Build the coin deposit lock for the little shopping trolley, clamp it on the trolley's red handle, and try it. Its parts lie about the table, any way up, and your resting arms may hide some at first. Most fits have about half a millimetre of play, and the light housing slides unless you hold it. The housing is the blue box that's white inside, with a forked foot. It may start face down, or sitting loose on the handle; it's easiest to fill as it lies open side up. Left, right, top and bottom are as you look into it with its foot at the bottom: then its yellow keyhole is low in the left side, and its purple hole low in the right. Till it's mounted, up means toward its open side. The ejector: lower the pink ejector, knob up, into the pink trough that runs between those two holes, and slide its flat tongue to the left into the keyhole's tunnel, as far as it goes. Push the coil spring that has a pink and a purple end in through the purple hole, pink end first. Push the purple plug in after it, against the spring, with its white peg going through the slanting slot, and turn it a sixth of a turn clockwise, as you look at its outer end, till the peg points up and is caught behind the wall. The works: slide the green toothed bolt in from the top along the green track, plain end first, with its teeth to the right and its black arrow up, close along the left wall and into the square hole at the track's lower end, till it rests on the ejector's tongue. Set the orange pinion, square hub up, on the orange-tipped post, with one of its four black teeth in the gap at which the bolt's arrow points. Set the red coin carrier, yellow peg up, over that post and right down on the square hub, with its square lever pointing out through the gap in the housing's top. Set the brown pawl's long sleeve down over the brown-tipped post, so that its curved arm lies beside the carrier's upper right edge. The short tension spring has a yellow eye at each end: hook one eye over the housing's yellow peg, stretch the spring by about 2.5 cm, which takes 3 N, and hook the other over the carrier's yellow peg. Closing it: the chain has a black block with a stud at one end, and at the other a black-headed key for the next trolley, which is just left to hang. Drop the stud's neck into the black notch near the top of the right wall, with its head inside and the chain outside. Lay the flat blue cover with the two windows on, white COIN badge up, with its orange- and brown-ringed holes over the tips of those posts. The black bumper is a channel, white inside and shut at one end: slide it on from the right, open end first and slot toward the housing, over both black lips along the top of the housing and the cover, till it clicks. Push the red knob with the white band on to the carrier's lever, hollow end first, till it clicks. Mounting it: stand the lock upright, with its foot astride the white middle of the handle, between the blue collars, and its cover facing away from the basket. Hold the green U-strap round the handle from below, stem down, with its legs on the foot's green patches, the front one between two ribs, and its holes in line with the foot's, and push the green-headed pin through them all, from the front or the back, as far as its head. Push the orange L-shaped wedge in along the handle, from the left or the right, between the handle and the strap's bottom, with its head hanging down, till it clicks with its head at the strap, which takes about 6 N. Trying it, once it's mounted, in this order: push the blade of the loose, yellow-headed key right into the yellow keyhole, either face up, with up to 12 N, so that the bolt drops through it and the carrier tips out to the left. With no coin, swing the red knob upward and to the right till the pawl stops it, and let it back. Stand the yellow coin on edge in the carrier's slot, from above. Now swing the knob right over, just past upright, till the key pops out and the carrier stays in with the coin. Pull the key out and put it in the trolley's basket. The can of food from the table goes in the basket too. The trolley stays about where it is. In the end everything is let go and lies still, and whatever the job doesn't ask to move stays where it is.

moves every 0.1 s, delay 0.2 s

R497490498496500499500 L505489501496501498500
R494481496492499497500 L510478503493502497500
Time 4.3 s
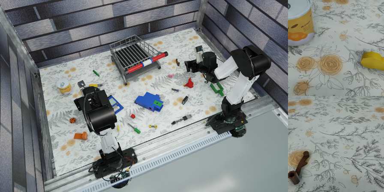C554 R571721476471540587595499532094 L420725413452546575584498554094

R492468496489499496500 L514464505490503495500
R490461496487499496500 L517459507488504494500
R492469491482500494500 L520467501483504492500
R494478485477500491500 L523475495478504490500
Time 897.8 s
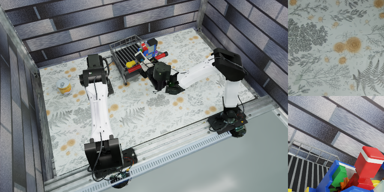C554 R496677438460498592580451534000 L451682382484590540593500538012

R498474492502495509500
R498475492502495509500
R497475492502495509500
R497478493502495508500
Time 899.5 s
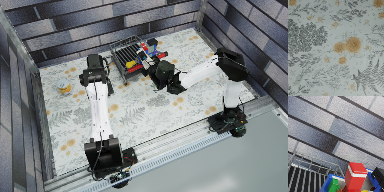C554 R496671436457493590583457536000 L452683384486591540594499534044

L515501528504528492500
L516499528506529492500
L517499528507529492500
L517498528508529492500
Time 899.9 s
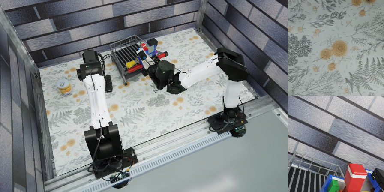C554 R496670436457493590583457536000 L454684392503591541599492512044

L517498528510529492500
L517497528511529491500
L517496527513528491500
L517495527514528491500
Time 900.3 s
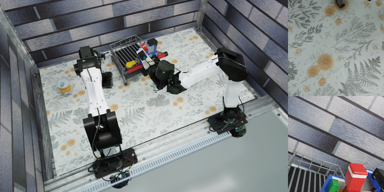C554 R496671436457493590583457536000 L457685400520588543598484486044

L516495526516527492500
L515494526517527492500
L514493526518526492500
L514492526519525491500
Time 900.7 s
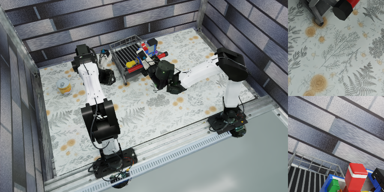C554 R496671436457493590583456536000 L460686408537581546590481461044

L514492525520525491500
L514492524521524491500
L512491523522523491500
L512491522523522491500
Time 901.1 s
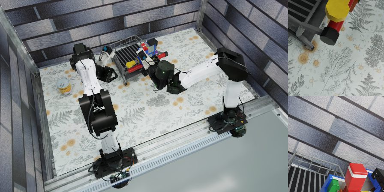C554 R496671436457493590583456536000 L462686416552571548578483440044

L510490522524521491500
L510490521525520491500
L512492518520515492500
L513494514515511493500
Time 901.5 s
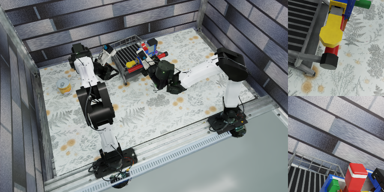C554 R496671436457493590583456536000 L464686424565558549564492424044

L514495510511508494500
L514499507507506495500
L515503505504506495500
L515507504502505494500
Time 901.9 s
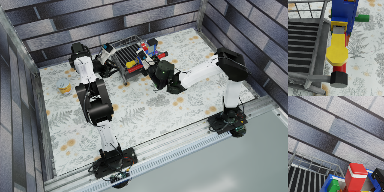C554 R496671436457493590583456536000 L465684428570550552559502419044

L514508503501504494500
L513509502500504494500
L511507500499503494500
L509506499498503494500
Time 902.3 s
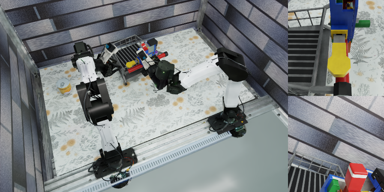C554 R496671436457493590583456536000 L467685431571547552557505418044

L508506497497502494500
L508506496497502494500
L508506495497502494500
L508506495497503495500
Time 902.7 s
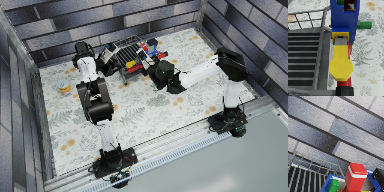C554 R496671436457493590583456536000 L468685432571547552557506418044

L507504495497502496500
L505502497498502497500
L503501497
L501502497
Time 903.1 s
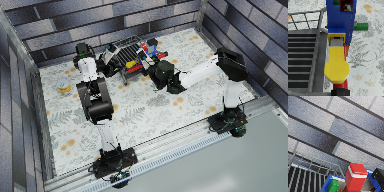C554 R496671436457493590583456536000 L469686431574545550555503417044

L500502498
hold
hold
hold
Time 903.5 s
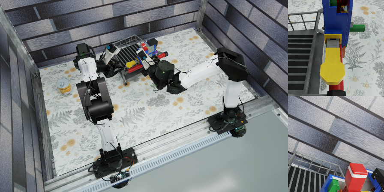C554 R496671436457493590583456536000 L470686430575544549555501416044

hold
hold
L506503509501499501500
L511506515
L514508519501498502500
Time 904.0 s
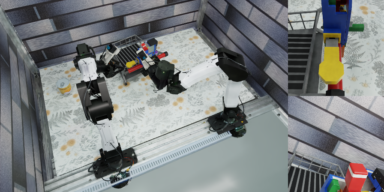C554 R496671436457493590583456536000 L470686430575544549554501416044

L508507516501498503500
L504506515501497503500
L503505513501497503500
L505506512501497503500
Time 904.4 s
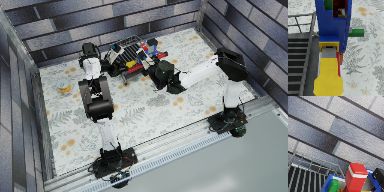C554 R496671436457493590583456536000 L475688433576544548553500415044

L505506510500497503500
L504507509500498502500
L503506509500498502500
L504507508
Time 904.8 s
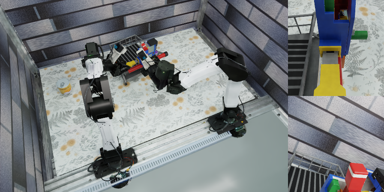C554 R496671436457493590583456536000 L478689435576544547553500415044

L504507507500498502500
L502505506501498502500
L499502506501498503500
L497502506501497503500
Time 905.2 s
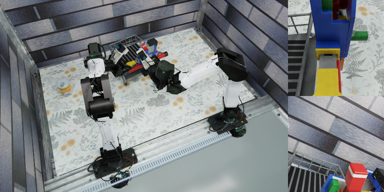C554 R496671436457493590583456536000 L480691436577545546552499415044

L497501506501497503500
L498501505501498502500
L498501505501498502500
L498501504
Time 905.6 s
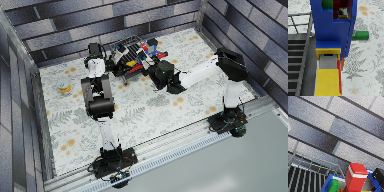C554 R496671436457493590583456536000 L480691436576545547553500415044

L499500503
L499500502
hold
hold
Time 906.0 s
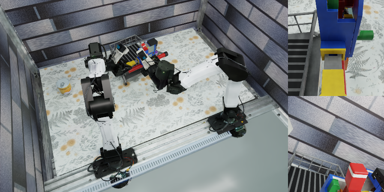C554 R496671436457493590583456536000 L479692437575546548554501416044

hold
hold
L500500500500500500477
L500500500500500500477
L500500500500500500487
